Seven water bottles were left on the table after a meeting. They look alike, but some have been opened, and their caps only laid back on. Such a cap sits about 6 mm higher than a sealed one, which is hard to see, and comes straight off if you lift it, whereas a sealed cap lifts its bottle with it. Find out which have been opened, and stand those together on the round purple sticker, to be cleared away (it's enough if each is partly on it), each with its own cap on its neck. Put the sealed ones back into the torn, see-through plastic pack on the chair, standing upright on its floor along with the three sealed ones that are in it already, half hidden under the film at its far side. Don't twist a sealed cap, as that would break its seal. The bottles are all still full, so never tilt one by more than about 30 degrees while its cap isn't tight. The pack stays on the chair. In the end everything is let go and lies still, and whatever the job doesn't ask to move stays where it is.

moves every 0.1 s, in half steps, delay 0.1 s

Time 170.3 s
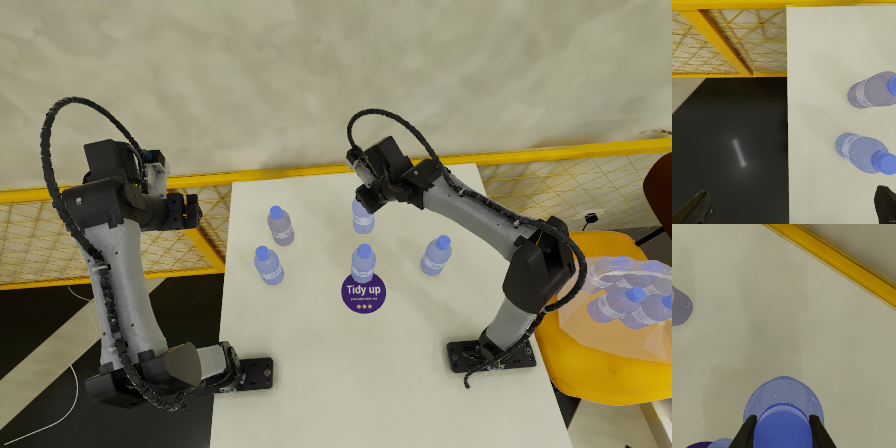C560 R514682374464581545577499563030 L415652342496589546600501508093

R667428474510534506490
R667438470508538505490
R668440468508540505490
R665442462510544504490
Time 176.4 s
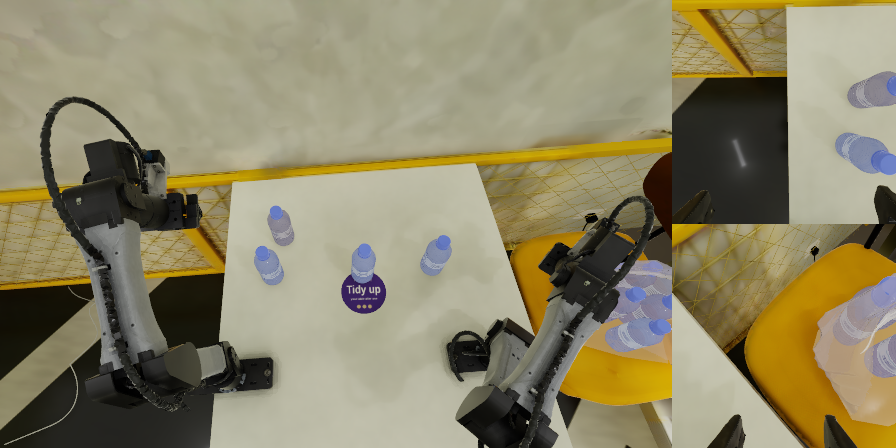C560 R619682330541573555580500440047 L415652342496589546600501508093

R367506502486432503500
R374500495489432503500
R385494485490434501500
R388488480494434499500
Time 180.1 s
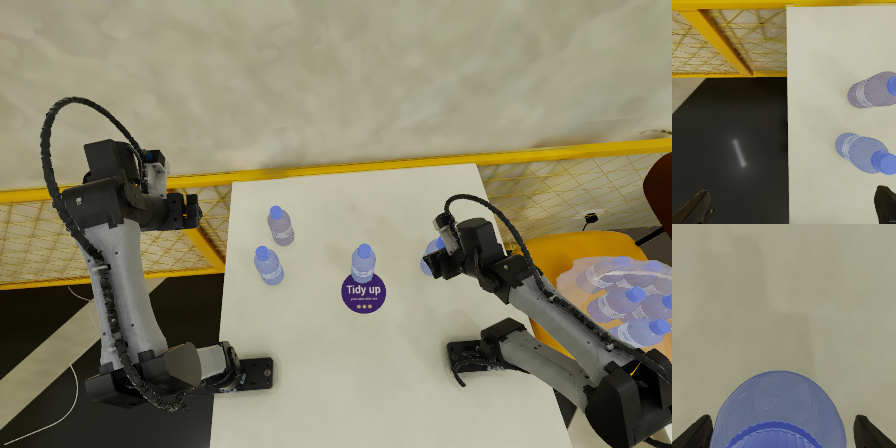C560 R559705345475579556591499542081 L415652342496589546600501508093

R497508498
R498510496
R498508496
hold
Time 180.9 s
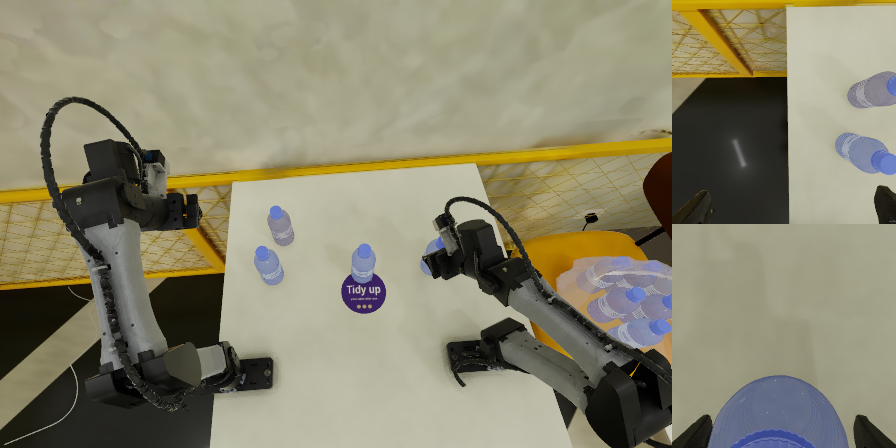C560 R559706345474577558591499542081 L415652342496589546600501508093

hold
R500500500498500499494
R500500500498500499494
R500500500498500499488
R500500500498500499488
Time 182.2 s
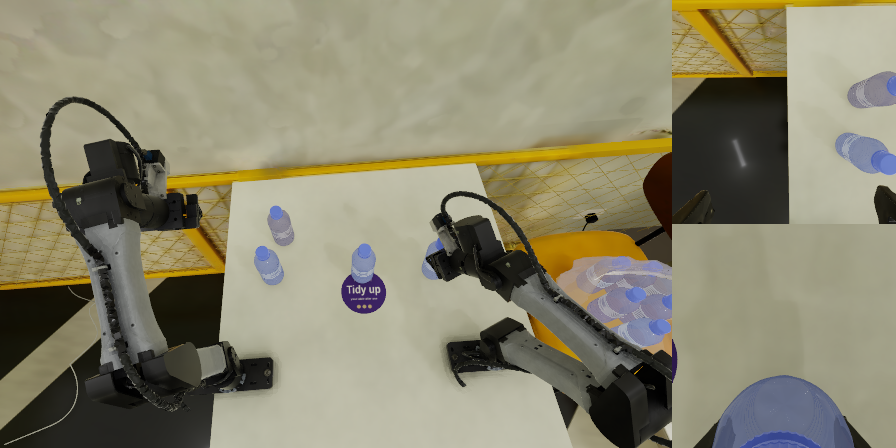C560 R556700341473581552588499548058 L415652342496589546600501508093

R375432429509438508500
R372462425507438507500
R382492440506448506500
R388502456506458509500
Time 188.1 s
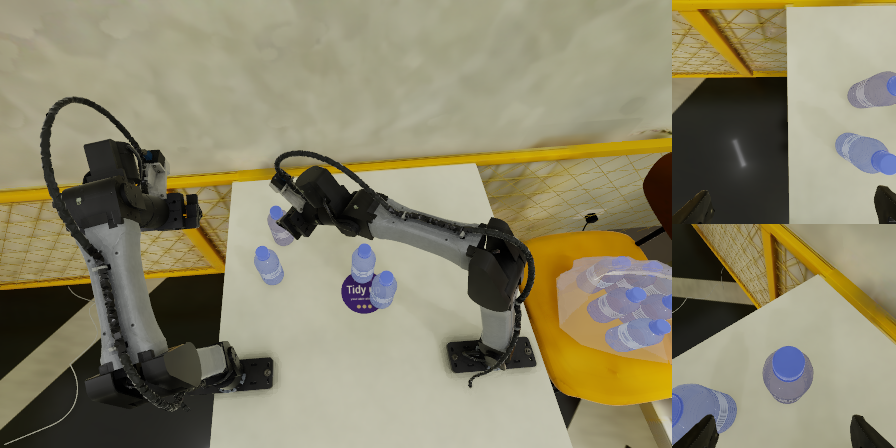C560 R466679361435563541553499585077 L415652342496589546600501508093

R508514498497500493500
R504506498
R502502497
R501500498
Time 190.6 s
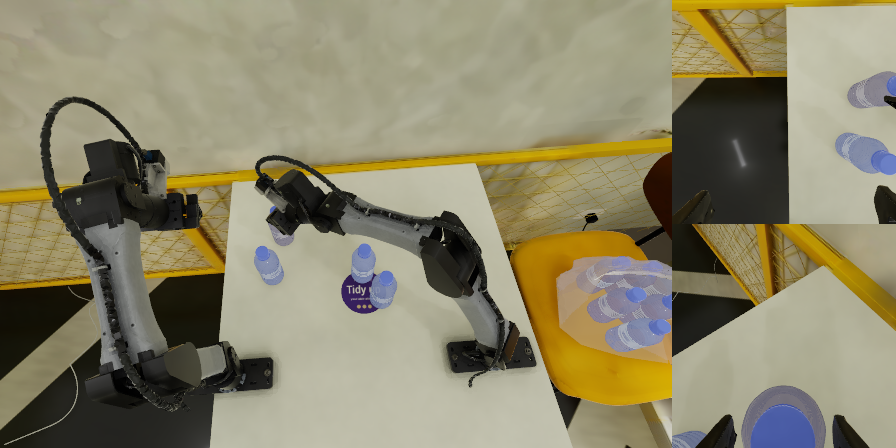C560 R454693369437566541553499585057 L415652342496589546600501508093

hold
R501500498500500500460
R503500499500500500460
R503500499500500500461
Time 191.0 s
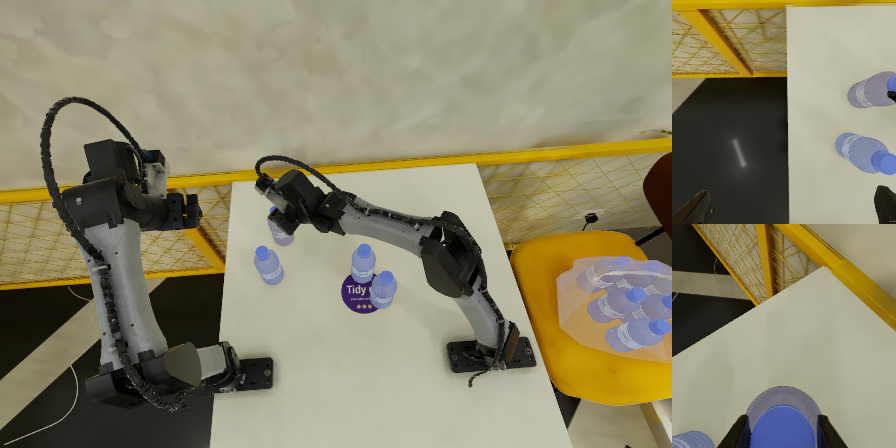C560 R454693369437566541553499585035 L415652342496589546600501508093

R503500499500500500470
R506478499500500500470
R508456498500502500470
R543430496500504500490
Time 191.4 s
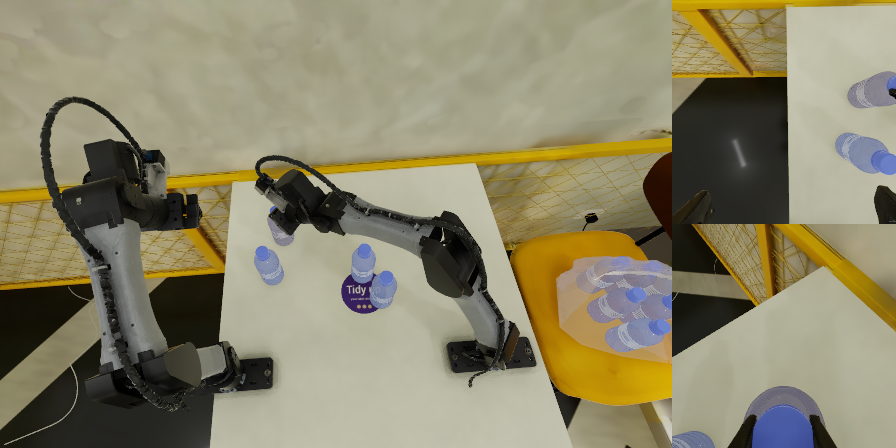C560 R454693369437566541553499585030 L415652342496589546600501508093

R580406493500508500490
R628392488501512503490
R657378487505516508490
R667376486509518512490
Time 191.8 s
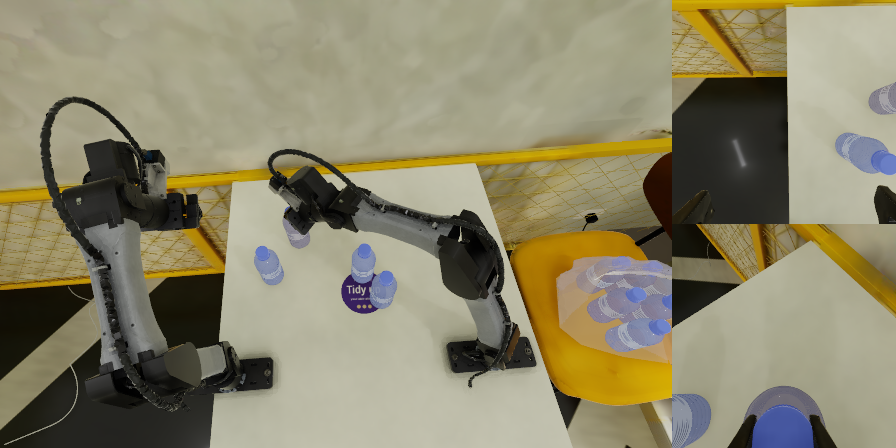C560 R468691367443572540557499582030 L415652342496589546600501508093

R663380488511520516490
R657396487514522516490
R658412485512522515490
R659426483510526511490
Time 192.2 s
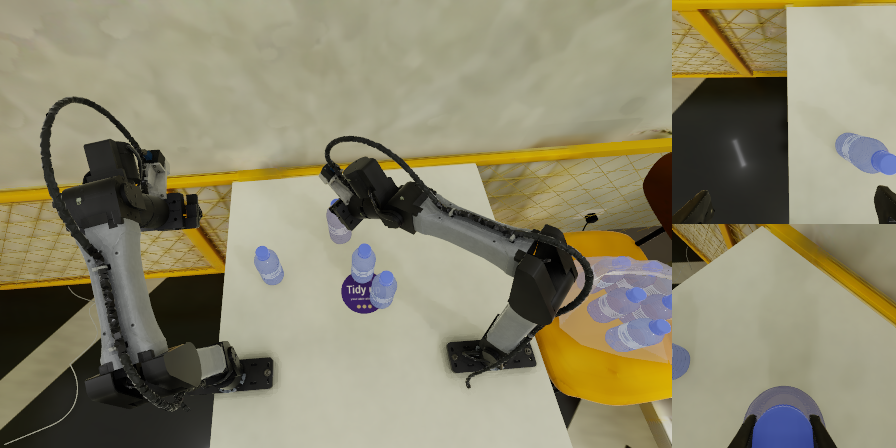C560 R497679364448571547566499575030 L415652342496589546600501508093

R662432483510528511490
R663436481511532509490
R664442479509534508490
R666448476508538505490
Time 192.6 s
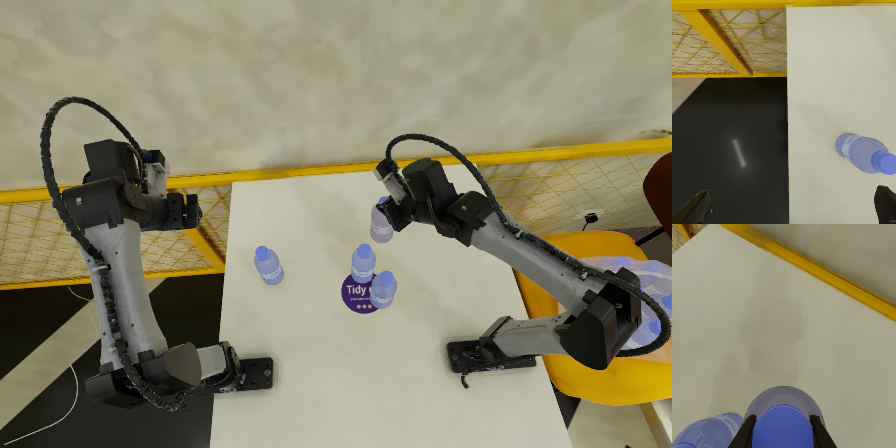C560 R526674362456569557578499562030 L415652342496589546600501508093

R664454475508542505490
R666460469507546504490
R665466466505550503490
R665468462505556503490
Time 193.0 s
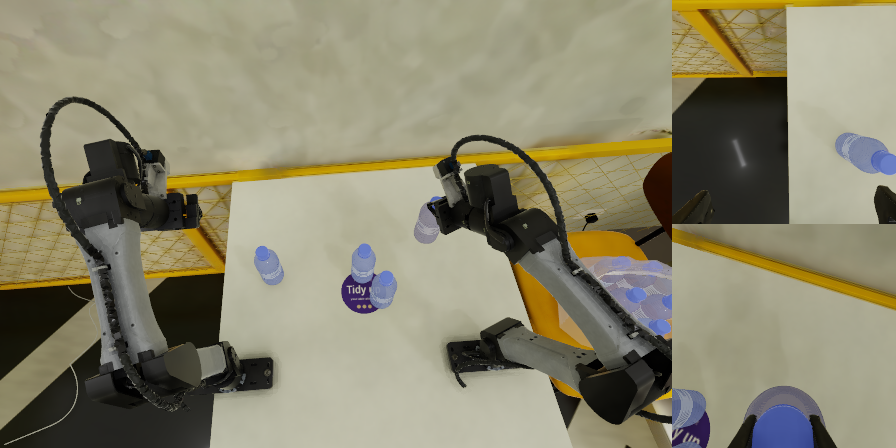C560 R554669358471568568592499540030 L415652342496589546600501508093

R665472459504560500490
R662476452504564500490
R661478449504568500490
R656480442504572500490
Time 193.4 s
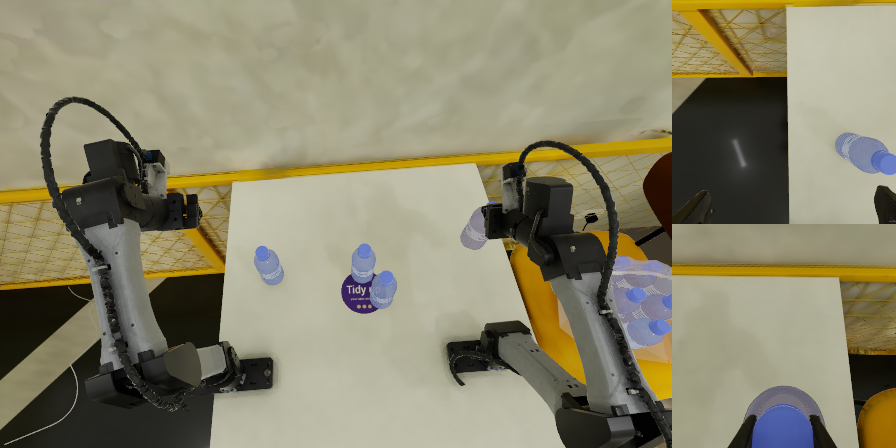C560 R583666351497567574600499504030 L415652342496589546600501508093

R652480437504572500490
R641478428506572499490
R633476423507572497490
R621474415508572495490
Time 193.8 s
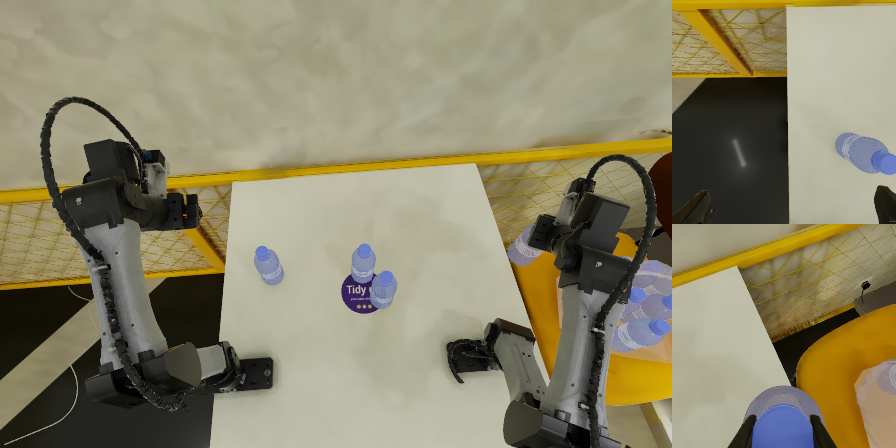C560 R610666340530569566592499460030 L415652342496589546600501508093

R615474409509572494490
R609476401509572494490
R606480394507574493490
R600492388507572493490
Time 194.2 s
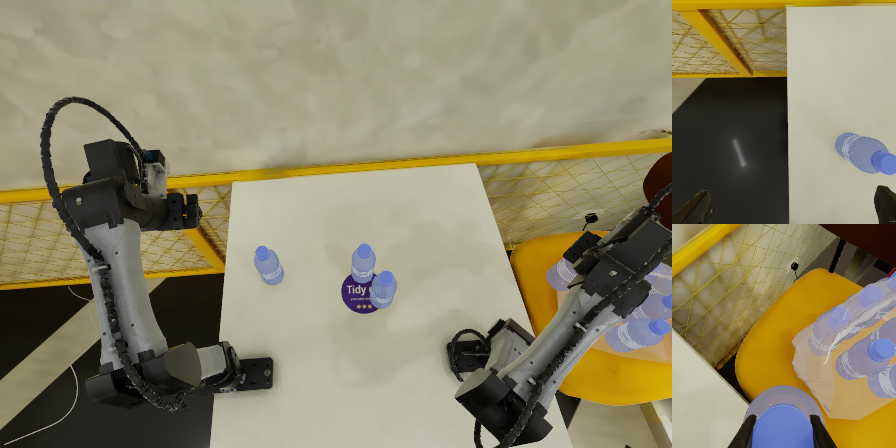C560 R629666323555569547565499424030 L415652342496589546600501508093

R596504383505572492490
R593528400505560489490
R592542421505548484490
R583564465506526483490
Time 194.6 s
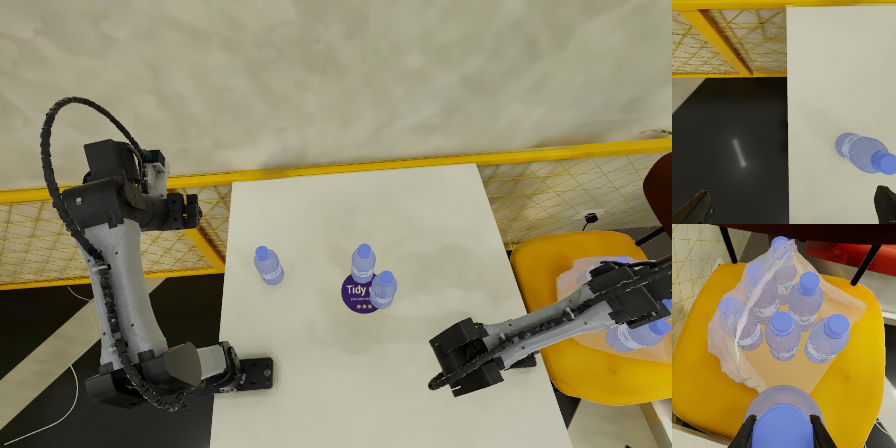C560 R642673303567572520530499405030 L415652342496589546600501508093

R578574496507510478490
R564560519507500474490
R558540524508496472490
R552508523507496469490
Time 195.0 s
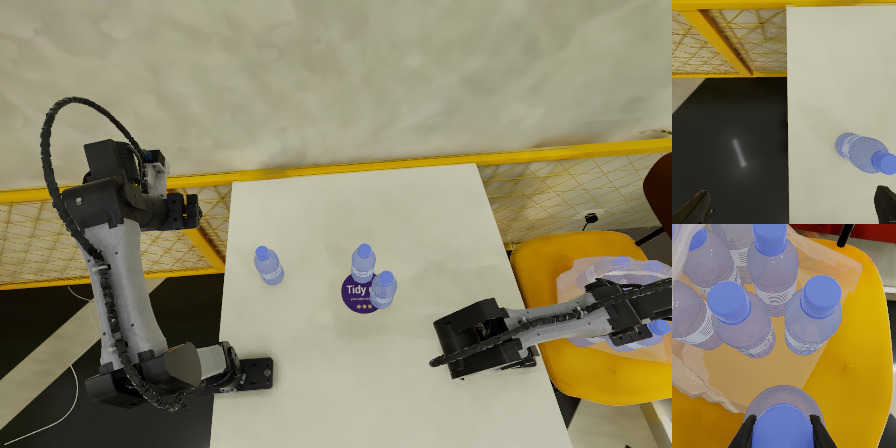C560 R648695299564576513521498402030 L415652342496589546600501508093

R550494522507496469490
R542486519508496472490
R534486517506498475490
R525492513504498482490
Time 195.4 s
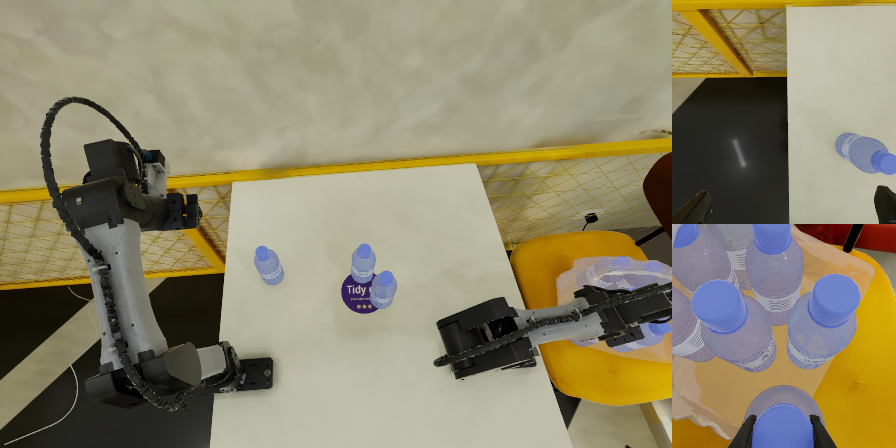C560 R651700300569571514522498402030 L415652342496589546600501508093

R519498512504498486490
R514498511504498490490
R511498509504498493490
R506498509
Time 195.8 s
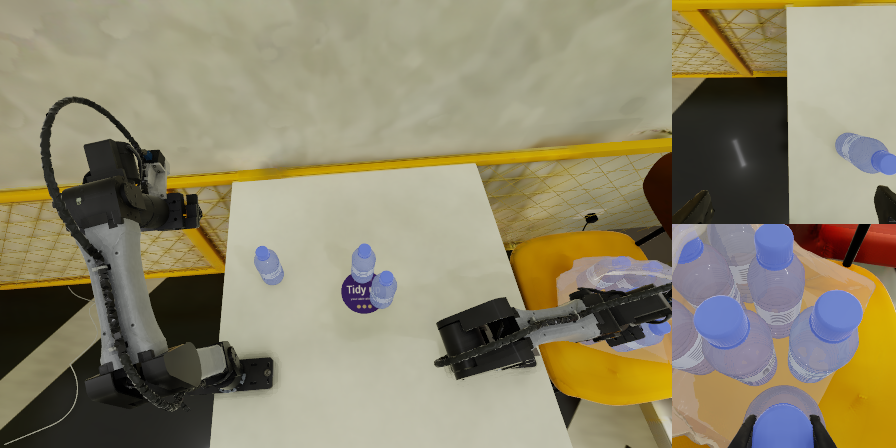C560 R653700301573567515522498402030 L415652342496589546600501508093

R505498508
R505498508
R503496507
R503498507
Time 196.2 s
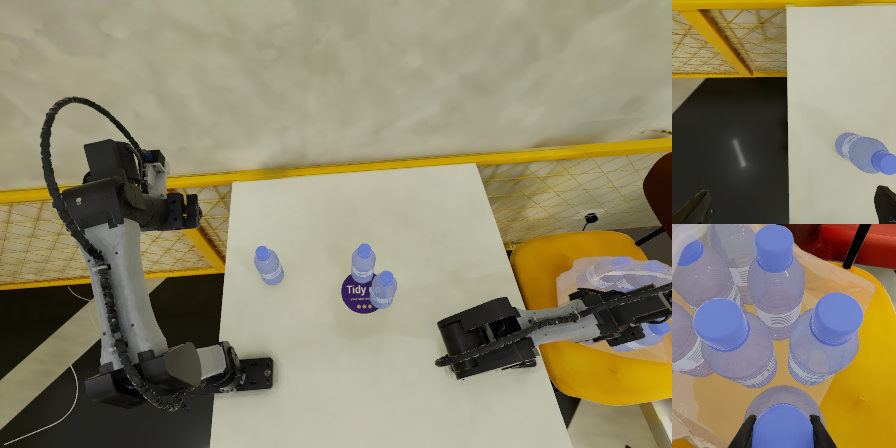C560 R654700301573567515522498402030 L415652342496589546600501508093

R503498507
R501498506
R501498503
hold
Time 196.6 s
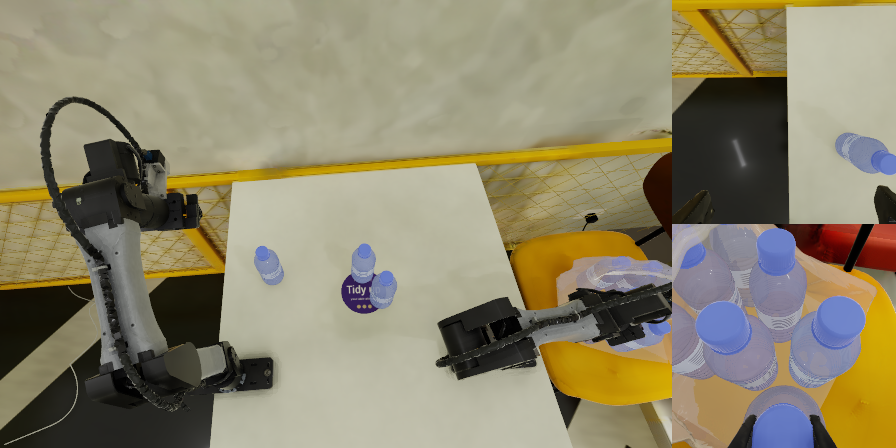C560 R654700301574566516522498403030 L415652342496589546600501508093

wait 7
R501498503500500500518 L518512490502504501489
R501498503500500500518 L536526480504510500489
R487486499500500500516 L570554456512518500493
R471478489 L591566441521524501500
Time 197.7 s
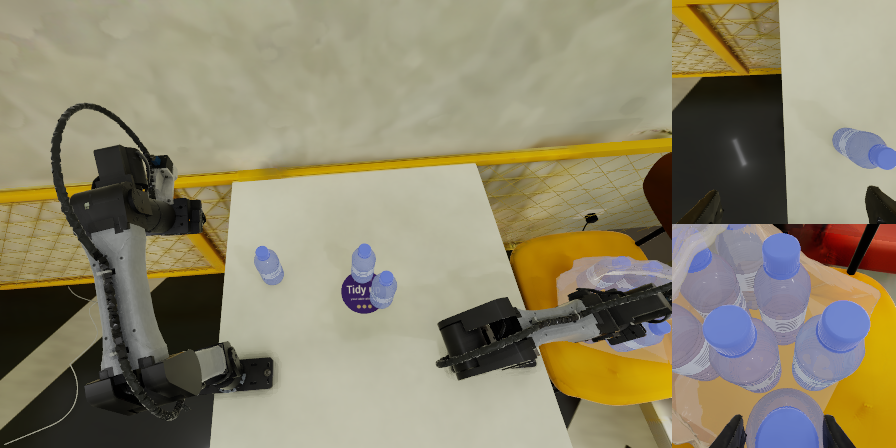C560 R654699302574565518523499403046 L419656340498589545600500504083

R447450483 L605578433529528499500
R431430478496502507500 L605578438534530498500
R429426477494502510500 L586574452533528497500
R429442477492504516500 L572566464529526495500
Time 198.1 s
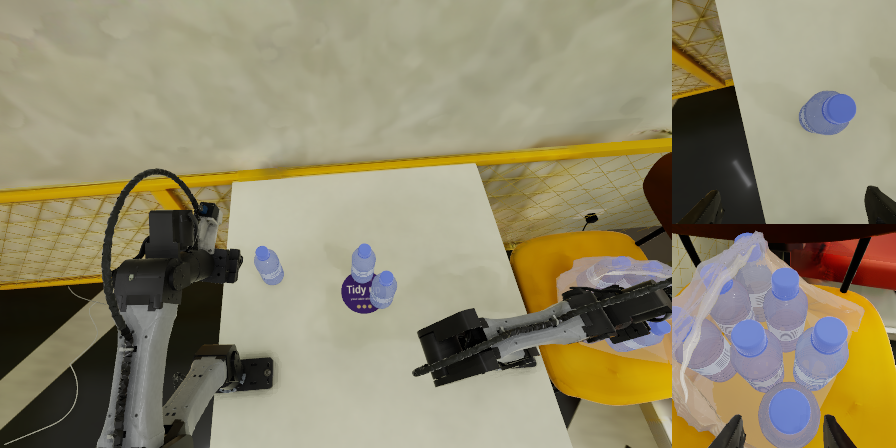C560 R650687301579558520524500403046 L437672325510585552598500482082

R438478478491504522500 L547542482524516496500
R447500479491504525500 L530530493517510496500
R462514481492504521500 L513508506512500496500
R472516485492504516500 L503498511509496496500
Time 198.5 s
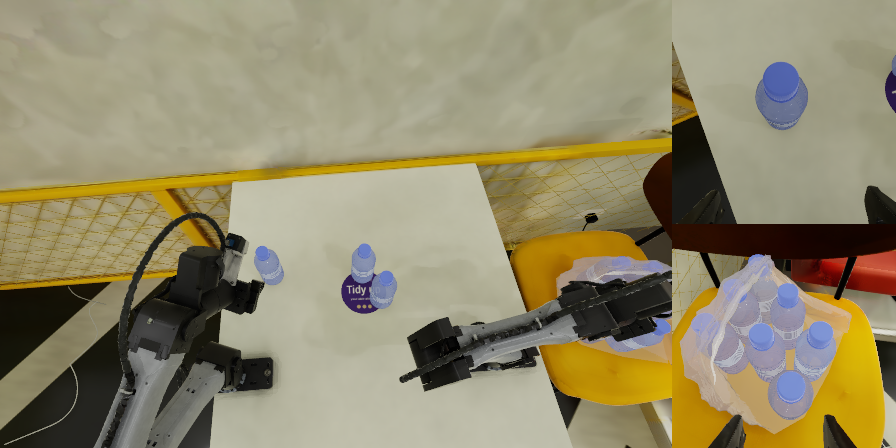C560 R643678300578560520525500403046 L446681318519580557595500468082

R480514487493504512500 L497494512508494498500
R484510488494504510500 L498496511506496499500
R487508487495504508500 L497498508506496499500
R489504488496504507500 L499498506
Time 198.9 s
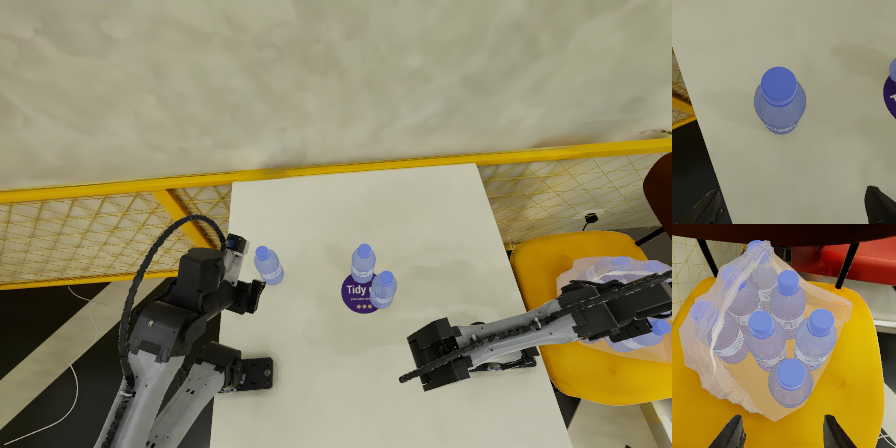C560 R641679300576563519525500403046 L446681319520578559595500468082

R492504490495504504500 L499498506
R495504492 L498498503
R497504493
R500502496
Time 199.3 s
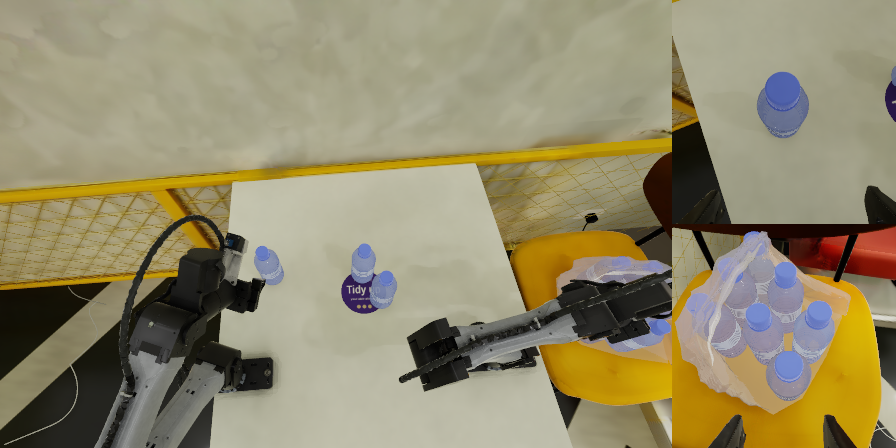C560 R640680299574565518524499403046 L446680320519577561595500470082

hold
hold
hold
hold
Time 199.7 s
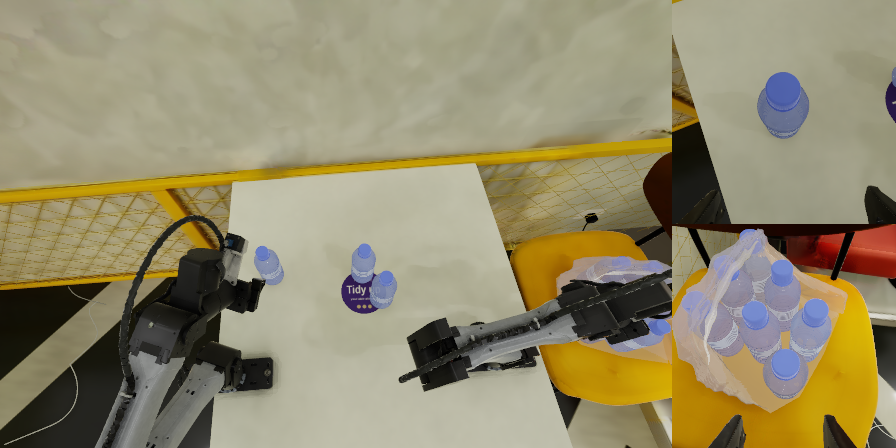C560 R640680298574565517523499403046 L446681320519577561595500470082

L503514511
L506528520
L512552541
L518568558
L522578575
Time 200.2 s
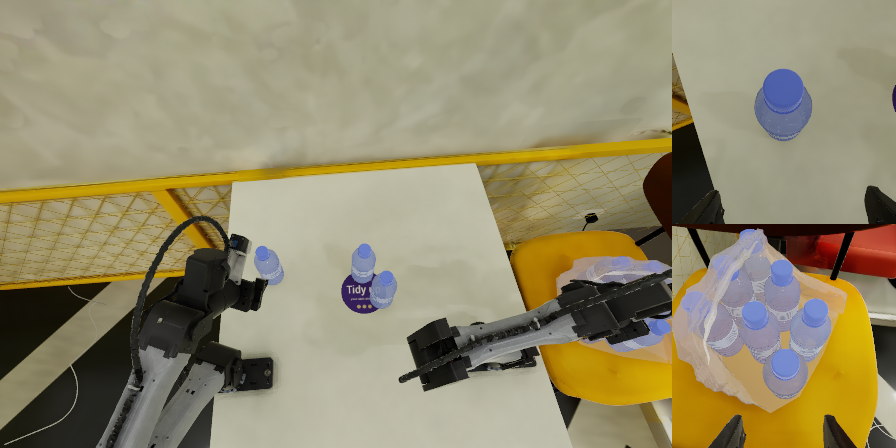C560 R640680298574565517523499403046 L447687322519578560595500470082

L524576583
L525560584511500497500
L525546581514500497500
L520524569515500495500
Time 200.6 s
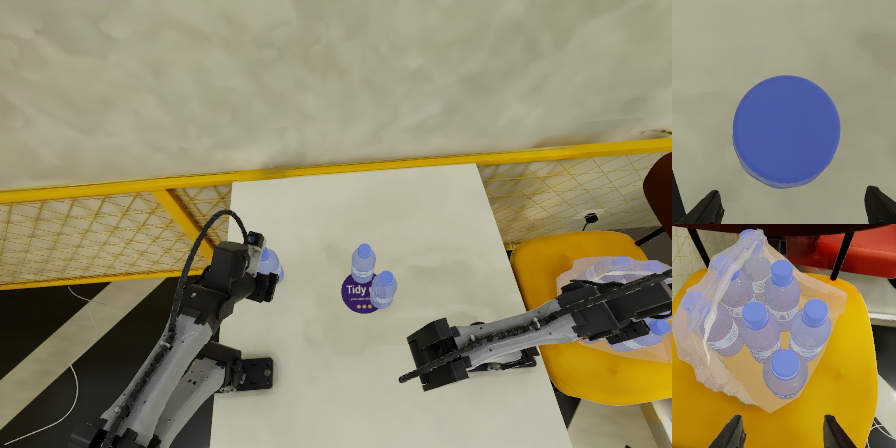C560 R640680298574565517523499403046 L449703331517581555595500470082

L517512556515500495500
L512498538514500497500
L509494524509500496500
L504494512
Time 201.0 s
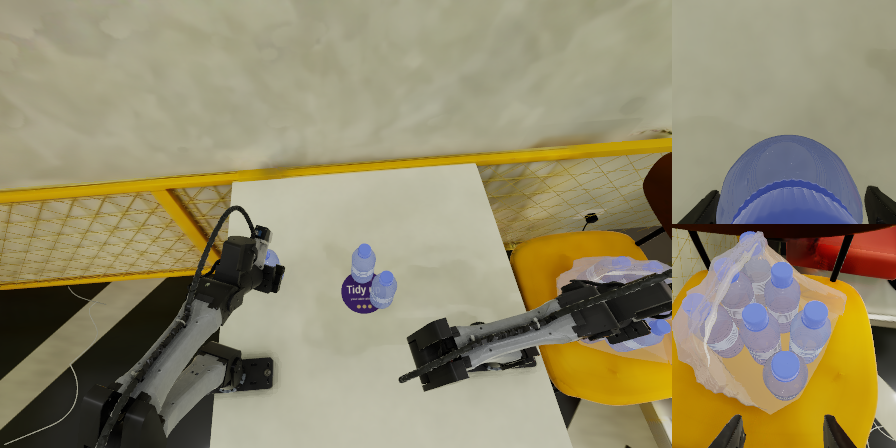C560 R640679298575564517523499403046 L451707338518579559595500470082

L503500507
hold
hold
hold
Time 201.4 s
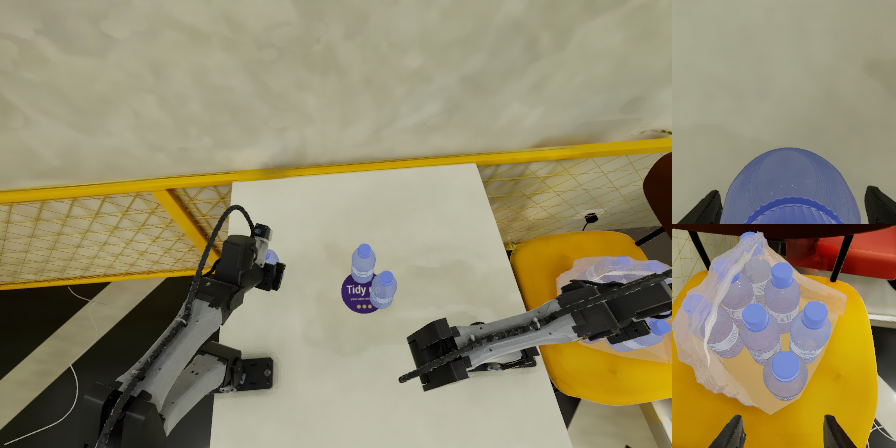C560 R640679299575564517523499403046 L452706339519578560595500470082

hold
hold
hold
L500498500500500500494
L500498500500500500494
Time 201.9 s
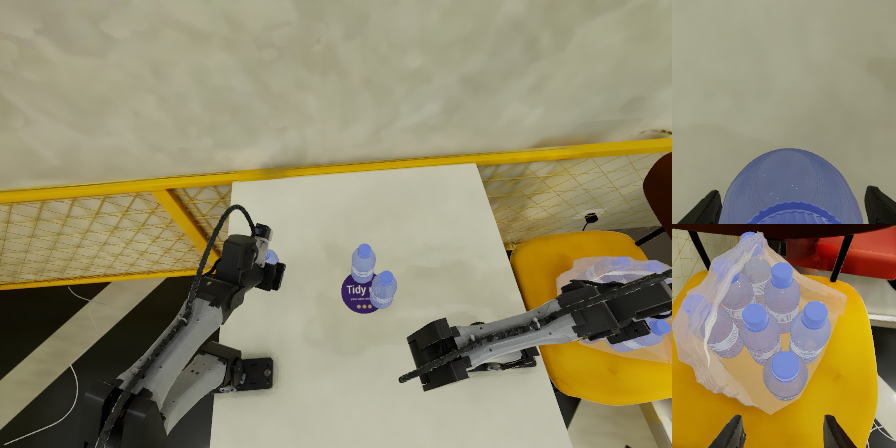C560 R640679299575564517523499403046 L452706339518578560595500470081

L500496500500500500488
L500496500500500500488
L500496500500500500488
L500496500500500500488
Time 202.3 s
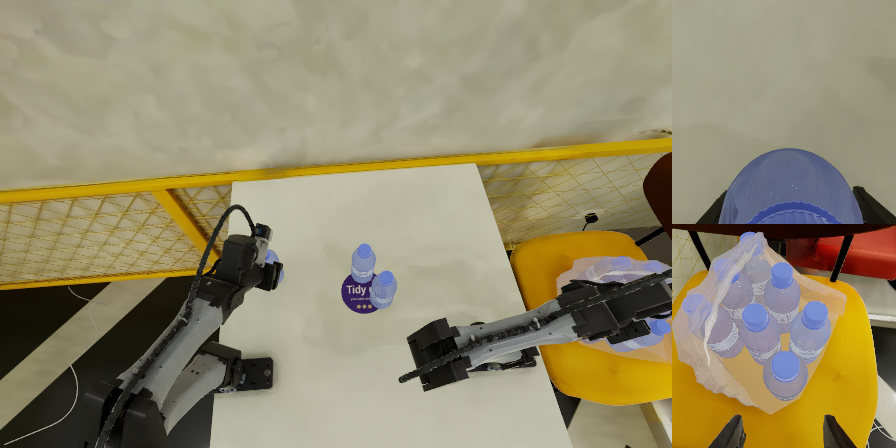C560 R640679299575564517523499403046 L452706339518578560595500470065

L503474499500500500488
L506452499500502500488
L535424489500516500494
L562400487506526499494
